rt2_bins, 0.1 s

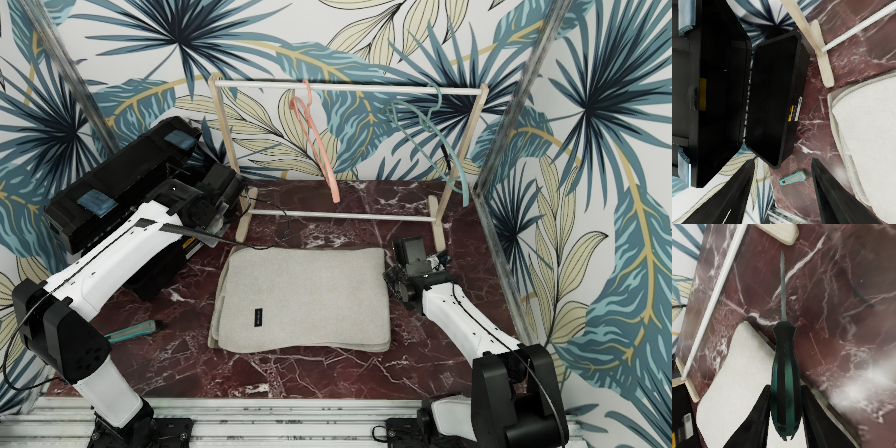R 315 -255 95, 54 0 -84, -69 -58 -44, 27. L 379 213 246, 55 41 -73, -24 -76 -61, 58. Camera -144 -86 884, 63 -1 -77, 0 -100 1

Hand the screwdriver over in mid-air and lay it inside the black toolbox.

0 126 140 130 135 122 132 255 123 121 130 120 132 129 89
